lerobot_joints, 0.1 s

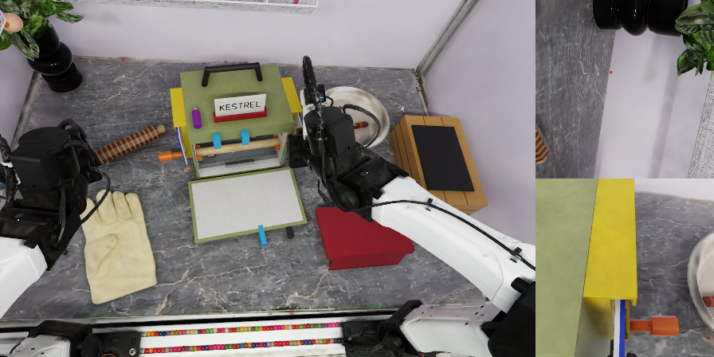R joints 33 85 58 -10 19 13, 391 -117 184, 81 13 -57, 16 -99 0, 5. L joints -9 64 37 2 -24 -102, 365 317 203, 88 28 -38, 36 14 92, 41. Camera 12 22 734, 44 -10 -89, -5 -99 9
{"right_j1.pos": 33.2, "right_j2.pos": 84.8, "right_j3.pos": 58.4, "right_j4.pos": -9.9, "right_j5.pos": 19.2, "right_j6.pos": 13.4, "right_grip.pos": 5, "left_j1.pos": -8.5, "left_j2.pos": 63.6, "left_j3.pos": 37.3, "left_j4.pos": 2.4, "left_j5.pos": -23.6, "left_j6.pos": -101.7, "left_grip.pos": 45}

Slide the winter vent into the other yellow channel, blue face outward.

{"right_j1.pos": 32.5, "right_j2.pos": 86.7, "right_j3.pos": 60.0, "right_j4.pos": -8.7, "right_j5.pos": 18.6, "right_j6.pos": 12.8, "right_grip.pos": 1, "left_j1.pos": -8.5, "left_j2.pos": 63.6, "left_j3.pos": 37.3, "left_j4.pos": 2.4, "left_j5.pos": -23.6, "left_j6.pos": -101.7, "left_grip.pos": 44}
